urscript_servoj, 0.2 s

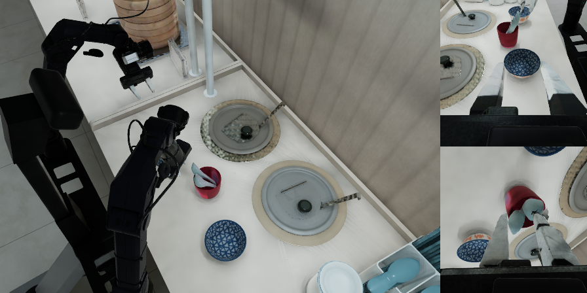R joints 44 106 -97 62 -11 -74, 287 -120 159, 23 8 -97, 88 40 24, 29. L joints -2 112 -91 63 -76 93, 329 155 209, -5 -97 -25, -100 6 -1, 43. Camera 113 -559 920, 33 47 -82, 81 -59 -1
servoj([0.7640, 1.8430, -1.6860, 1.0747, -0.1893, -1.2841]) # right
rq_move(181) # right
servoj([-0.0285, 1.9565, -1.5868, 1.0909, -1.3275, 1.6153]) # left
rq_move(146) # left

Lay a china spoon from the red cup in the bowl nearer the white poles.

servoj([0.7142, 1.8922, -1.7800, 1.1706, -0.1638, -1.1632]) # right
rq_move(178) # right
rq_move(149) # left
